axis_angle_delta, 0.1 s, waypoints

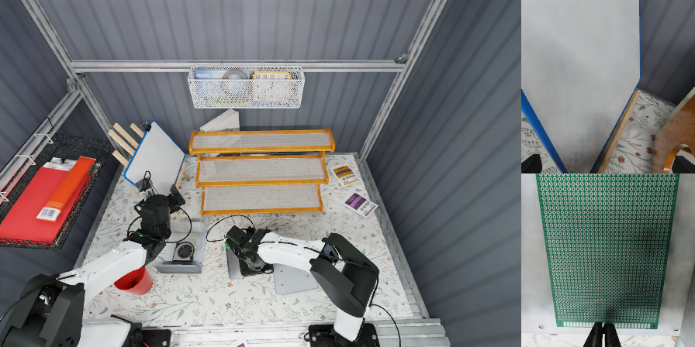R 207 -46 25, 12 3 -99, 17 -98 -1, 4. L 407 269 191, 92 29 -28, 35 -91 21, 92. Camera -79 -46 880, 63 -3 -77, -3 -100 1

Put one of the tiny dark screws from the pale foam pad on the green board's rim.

right position: 0.0 0.0 0.2; rotation: -0.06 0.42 0.91 0.3; gripper: 0.0
left position: 0.0 0.0 0.0
